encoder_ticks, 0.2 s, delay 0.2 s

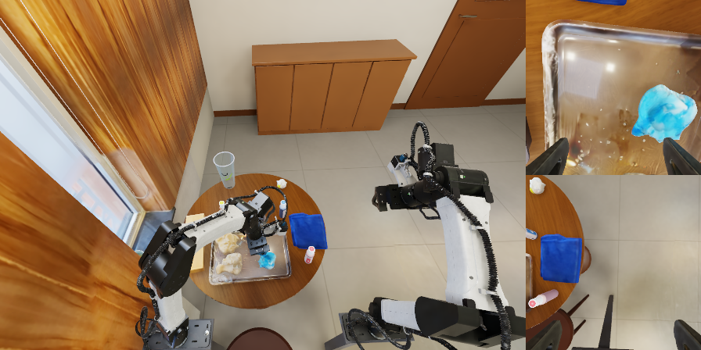R joints -12 77 97 -84 -7 -12, 272 -351 311, 46 2 -89, 3 -100 -1, 94. L joints -41 107 77 -50 9 40, 270 40 69, 3 -23 -97, -99 -15 1, 81. Camera -100 26 871, 66 0 -75, -3 -100 -3
1906,2918,3155,1089,1970,1907,94,1581,3270,2920,1484,2146,2499,81

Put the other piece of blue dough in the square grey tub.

1906,2918,3155,1089,1970,1907,94,1528,3229,2885,1478,2170,2592,82
